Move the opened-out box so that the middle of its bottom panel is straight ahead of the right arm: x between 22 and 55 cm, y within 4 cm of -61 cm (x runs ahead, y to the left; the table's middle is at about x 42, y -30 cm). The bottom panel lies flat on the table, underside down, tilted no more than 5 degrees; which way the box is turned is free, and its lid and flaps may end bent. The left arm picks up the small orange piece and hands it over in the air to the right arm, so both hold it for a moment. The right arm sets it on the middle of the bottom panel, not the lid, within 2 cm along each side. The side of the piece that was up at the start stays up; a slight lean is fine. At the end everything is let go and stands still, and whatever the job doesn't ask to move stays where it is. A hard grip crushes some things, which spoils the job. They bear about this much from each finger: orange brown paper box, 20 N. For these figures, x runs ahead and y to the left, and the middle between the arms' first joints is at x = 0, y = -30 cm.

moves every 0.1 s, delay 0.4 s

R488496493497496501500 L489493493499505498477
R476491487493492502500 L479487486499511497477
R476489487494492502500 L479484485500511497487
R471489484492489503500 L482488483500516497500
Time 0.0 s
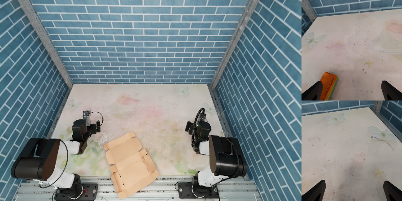C551 R577711372515549586598505481093 L409708373490547587599511505093

R468495481488488504500 L486498480498521496500
R462493479486486505500 L478503475497523495500
R459487479487485505471 L482506476498524495500
R458488478486485505471 L491506481501526496500
R460492476486486505484 L496504488502525496500
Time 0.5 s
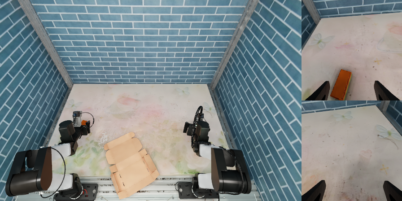C551 R570707367508554584599505488093 L398704369497548588600507500070

R459494474485486506500 L502500494503520498500
R459494473485486506500 L507494499504515499500
R460491475486486506500 L509492502504511500500
R460491475487486506500 L506493504503507500500
R459491474487487506500 L502493504503504500500
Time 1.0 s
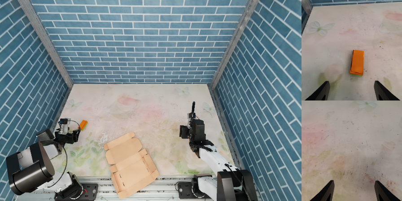C551 R555703359490566575599509506065 L387709359515552584599499483070

R460491474487487506500 L501493504503503499500
R459491475487487506500 L500494504502502499500
R460492475487487507500 L499496502
R460494475487488506500
R460497474486487506500
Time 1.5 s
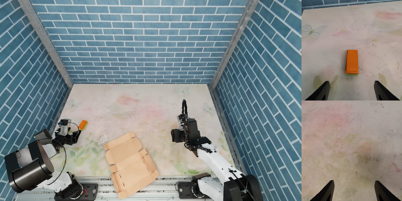C551 R540702350474576559596516522065 L389709358523550583596499474070

R459497474486487506500
R460497475487488506500
R459497475487487507500
R461497477488488507500
R465497479489489506500
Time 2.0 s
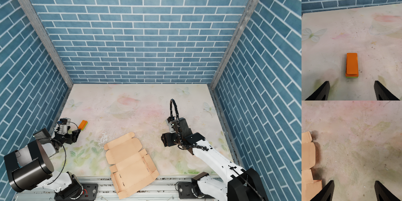C551 R525701341461582541590525536065 L389707359525548584596499472070

R470496482491491506500
R475495485492493505500
R478494488493494505500
R480493490494494504500
R483493491495495504500
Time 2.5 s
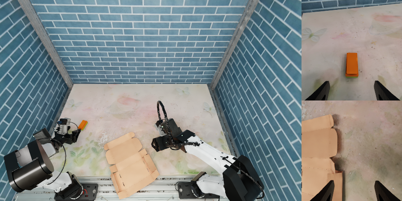C551 R511703333452585522582534546065 L389707359525548584596499472070

R485494492495496504500
R486494492495496503500
R486494493496496503500
R485493493496495504500
R488493494497496503500
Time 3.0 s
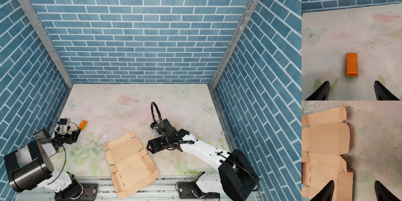C551 R505704330449585514578539548065 L389707359525548584596499472070

R490493496497497503500
R492492497498498503500
R493492497498498503500
R494492497498499503500
R494492498499499503500
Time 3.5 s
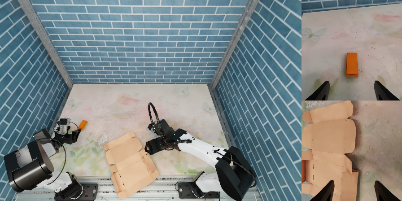C551 R503704328448585509576542549065 L389707359525548584596499472070

R495494498
R497496498
R499498498
hold
hold
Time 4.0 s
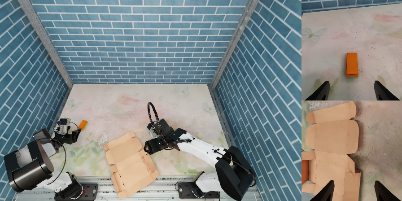C551 R502704328446584508575543550065 L389707359525548584596499472070

hold
hold
hold
hold
hold
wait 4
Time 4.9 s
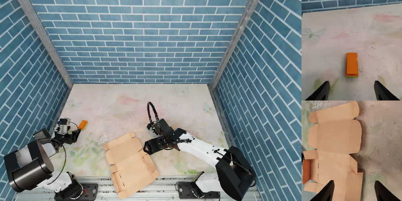C551 R501703327445583507574545550065 L389707359525548584596499472070

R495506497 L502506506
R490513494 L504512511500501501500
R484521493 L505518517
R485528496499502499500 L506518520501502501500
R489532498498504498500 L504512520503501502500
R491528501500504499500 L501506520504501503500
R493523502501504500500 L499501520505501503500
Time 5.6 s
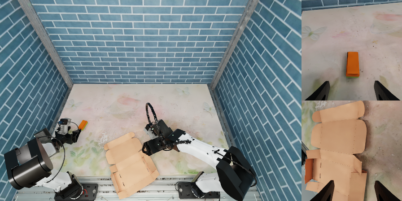C551 R498702325444582506573546551065 L389710360525550583596498472070

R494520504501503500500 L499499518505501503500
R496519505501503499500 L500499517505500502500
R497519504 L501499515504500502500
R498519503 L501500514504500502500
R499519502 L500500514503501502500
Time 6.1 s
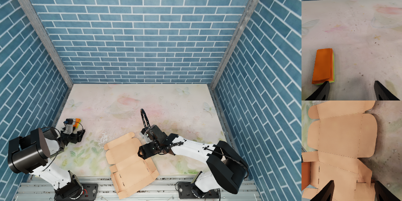C551 R493709323443582505573547550065 L391718364527551581596496471070

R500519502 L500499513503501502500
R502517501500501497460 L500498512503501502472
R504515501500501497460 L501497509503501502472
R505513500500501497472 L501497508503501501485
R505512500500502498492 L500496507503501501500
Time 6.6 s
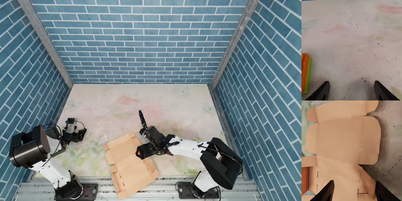C551 R490712324443582506573547550065 L392720367526551582596497471070

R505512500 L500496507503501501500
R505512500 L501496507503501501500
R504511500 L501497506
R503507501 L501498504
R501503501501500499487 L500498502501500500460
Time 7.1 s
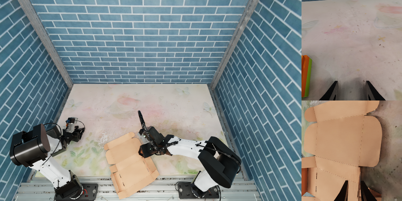C551 R490713324443582506573547550019 L391720368526551582596498471043

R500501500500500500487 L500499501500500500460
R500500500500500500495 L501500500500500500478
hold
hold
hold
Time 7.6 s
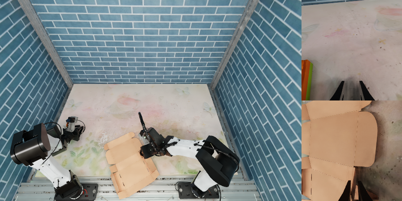C551 R491716324444583507574546549007 L391719369526549583596499471011

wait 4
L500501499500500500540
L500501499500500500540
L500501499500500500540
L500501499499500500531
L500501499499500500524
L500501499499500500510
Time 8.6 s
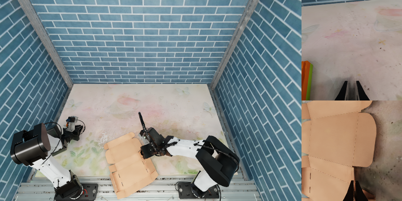C551 R491716324444583507575546549002 L392719370526549583596499470013

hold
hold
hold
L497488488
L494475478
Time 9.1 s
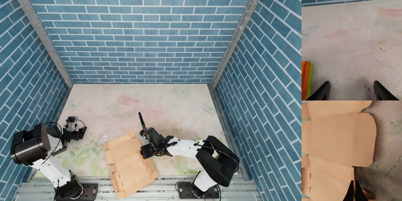C551 R491716324444583507575546549002 L392719370526548584596500470069

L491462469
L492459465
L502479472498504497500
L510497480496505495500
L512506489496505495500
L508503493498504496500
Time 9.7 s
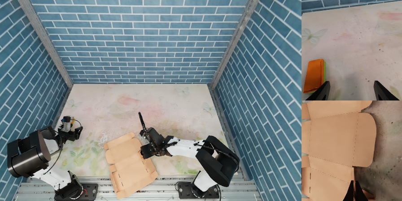C551 R491716324444583507575546549002 L387710365522548585596503474069

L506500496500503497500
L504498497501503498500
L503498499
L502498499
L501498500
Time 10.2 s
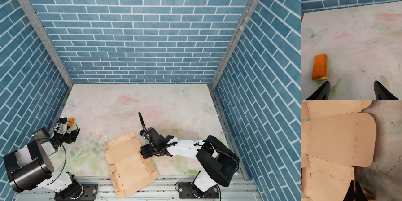C551 R491716324444583507575546549002 L388707360524550583596500472069

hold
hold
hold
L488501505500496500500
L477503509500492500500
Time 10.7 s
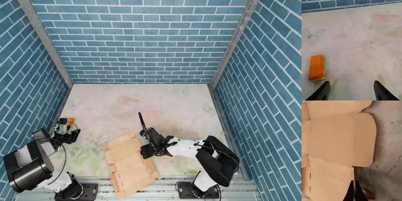C551 R491716324444583507575546549002 L389707359527549583595499470069

L464505515500488500500
L454505521501485501500
L454501522502485503500
L461505525502484504500
L469509526502485504500
L474512527501485503500
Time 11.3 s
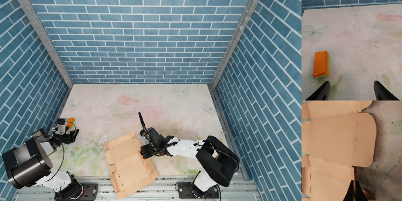C551 R491716324444583507574546549002 L384709360524550583597496475069

L477509526502487504500
L480501522503490505500
L482499520504492505500
L486500518503494504500
L489503517503495504500
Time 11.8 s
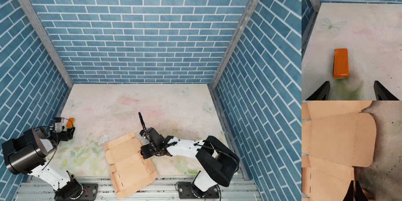C551 R491716324444583507574546549002 L375715366512551585599495489069

L491504516502496503500
L491503516502496503500
L491502516502497503500
L491502516502497504500
L492501513502497504500
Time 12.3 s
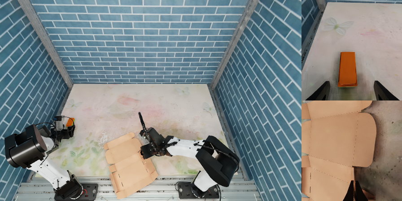C551 R491716324444583507574546549002 L373717370507551586600496494069

L492500511502497503473
L492498510502497503473
L492498509502497503485
L493498509502497503500
L493499509502496503500
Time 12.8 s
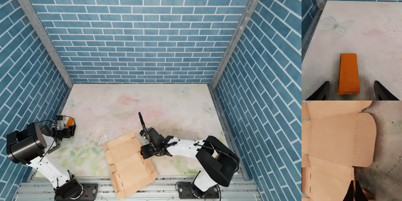C551 R491716324444583507574546549002 L372719372507551586600497494064

L494499507501497502500
L495498505501498502460
L496498502501499501460
L499499501500499500470
L500500500500500500470
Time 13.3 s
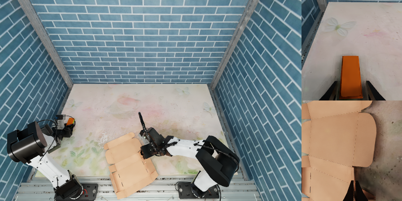C551 R491716324444583507574546549002 L371719374505550587600498495043

L501500500500500500470
hold
hold
hold
hold
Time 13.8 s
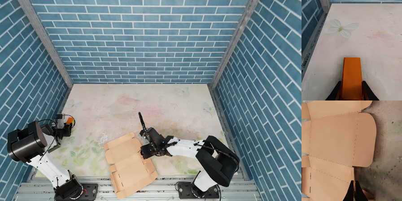C551 R491716324444583507574546549002 L370719375503549587600500497031

R509501504 L501486499500501500490
R517500509 L501471499500502500490
R527501514500501500500 L509459497500505500490
R535500518 L515449496501508500490
R539500519502501499500 L523453492500511500490
R529500512 L523472491498510498490
R528500510502498499500 L533486487496511497490
R530500511502498499500 L541493484496512497490
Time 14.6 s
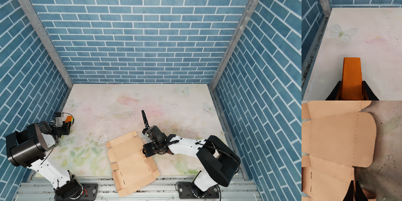C551 R495716327444582507575547546002 L370711375503549587600500496031

R536500515 L549491481497513497490
R529500512502498499500 L541493482498511498490
R528500511503497499500 L541499480498510497490
R530500512503497499500 L543504479497510497490
R536500517502499498500 L550506476497512497490
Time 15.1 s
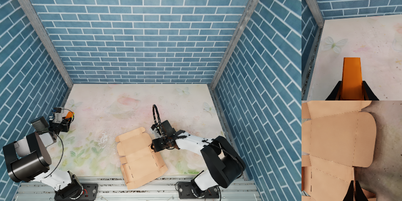C551 R507716334444583508577548543002 L379700373511548587599502486031

R529499514502499498500 L540503481498510498490
R528499515502498498500 L538502481498509498490
R528499516502497499500 L540503480498509498490
R533499519502498499500 L547504477497510498490
R526499516502498499500 L536504480497508498490
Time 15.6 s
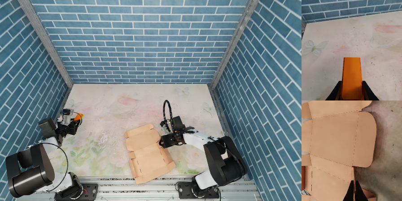C551 R519716339444582510577548541002 L394698368522548585597501474031

R526499514502497499500 L533505481496506498490
R528499515502497500500 L534507480496506499490
R534499519 L542508477496507499490
R526499515502498500500 L532508480496505499490
R525499514502497499500 L529508482496504499490
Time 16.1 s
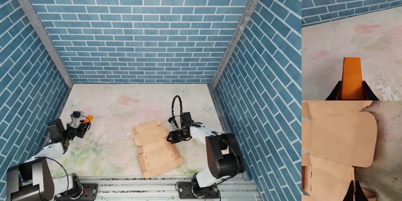C551 R529716345445583511579547539002 L409696364533546582592502461031

R527499514501498499500 L530509482495504499490
R534499518 L538509479496506499490
R528500515 L529508482496504500490
R527500513501498500500 L526508483496503500490
R527500512 L528507483496504500490
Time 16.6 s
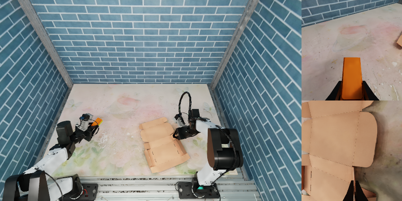C551 R540716352445582512579547539002 L425696358543547578587502451031

R533500515501499500500 L535508481497505500490
R528500513 L526508484497503501490
R527500512501499500500 L524507485497502501490
R528500512 L526504487499503501490
R535500516500499500500 L533502485499505500490
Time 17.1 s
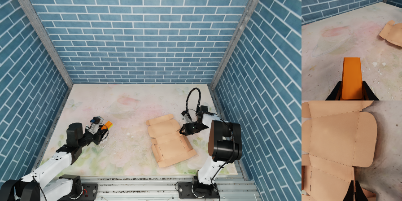C551 R550716358445582513580547538002 L439696354551547572582501442031

R529500512 L525501489500503500490
R525501509499499500500 L524501492500502500490
R522501507 L528499492501503500490
R525502509498499500500 L536497490501505500490
R522501506 L528493495502503499490
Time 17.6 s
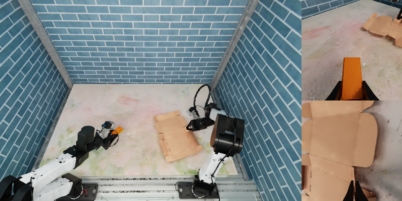C551 R564716366445582516581547537002 L456697345560550563573500431031

R519501504 L528487499504502498490
R517502502499499500500 L532486499504503497490
R518502503 L540487495504505497490
R516503502 L531488498504503497490
R513502501 L531487499504503497490
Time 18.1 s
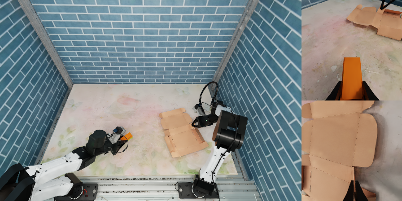C551 R572716371445582517581546536002 L468700339564553555565499424031

R511502500499500500500 L533486498504503497490
R511502500 L541487495503505497490
R510502500 L533487496503504497490
R509502500 L532488497503504497490
R507502499 L533488496503504497490
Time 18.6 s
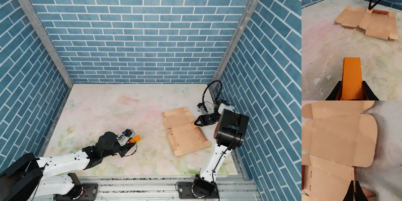C551 R577716373445582517581547536002 L481700335569553549558500419031

R506502499498499500534 L527489498503503497490
R506502498498500500534 L515490502503501497490
R505503497498500500520 L504490506502498497490
R504503496 L502491506502498498490
R504503496 L501491506502498498490
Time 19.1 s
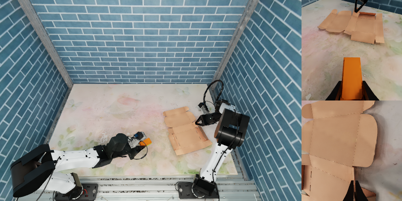C551 R578716374445582518581547536009 L495699330574552542549500413031

R503503496 L501491506502498498490
R508490495 L501492505502498498490
R513477494 L501494504
R511464494498503499500 L500495503
R504456492496506498500 L500497501
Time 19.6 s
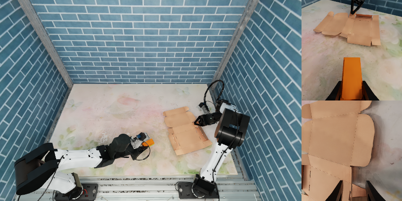C551 R579716374445582517581547535036 L498699330575551541548500412031

R496457490494507498500 L500498501
R483458487492512497500
R471463485491516496500
R468473484491515497500
R464481481489517497534
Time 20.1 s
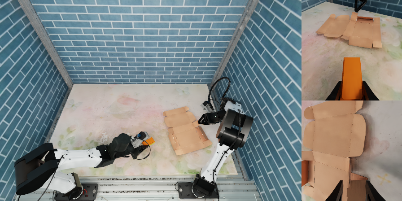C551 R584709372446583516582547531036 L498697331575550543549501413031

R465487482488520497534
R471491484489519497519
R468488486490520496500
R468487486491522495500
R471490487492520495500
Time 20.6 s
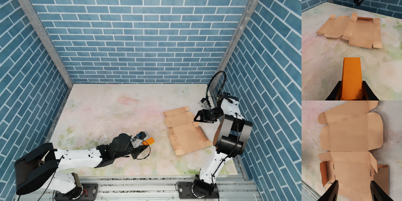C551 R574698367452586514587546514060 L498697331575550543550501413031

R469489486492520495500
R469489487491522495500
R473491487492520496500
R470490485491521496500
R469490483490523495500
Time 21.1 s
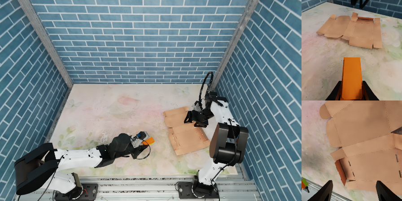C551 R560695360458590509590542491070 L498697331575550543550501413031

R472491484491521495500
R469490482491522495500
R470489482491524495500
R474489485492522496500
R471487485493522496500
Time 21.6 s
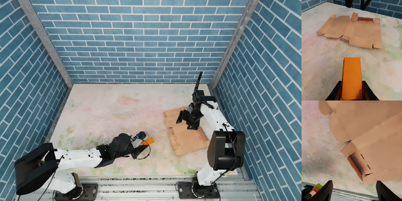C551 R547692356465594505588535469070 L498697331575550543550501413031

R469484487493523496500
R472484490495521496500
R469484488494522496500
R469486486492524495500
R472489488492521495500
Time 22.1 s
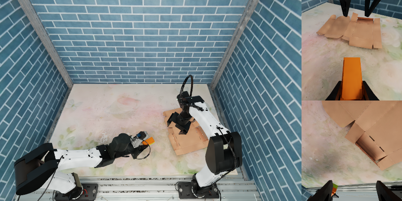C551 R535690349471596498583524449070 L498697331575550544550501413031

R473491488492520496500
R478494490492519496500
R480494490493518496500
R481494491494515497500
R485495493496513497500
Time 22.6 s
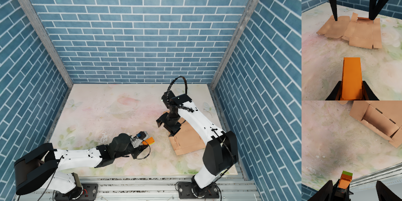C551 R520685343475597494570514430070 L498697331575550544550501413031

R488495495497511498500
R489496495498509498500
R490496496498508498500
R490496496498507498500
R490496497498506499500
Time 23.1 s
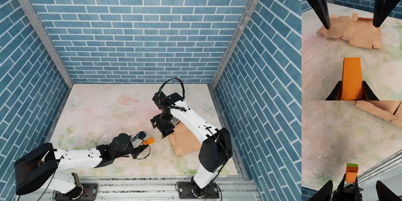C551 R513683340478597490559505419070 L498697331575550544550501413031

R490497496498506499500
R492497496499505499500
R494498497499504500500
R496498498
R497498499
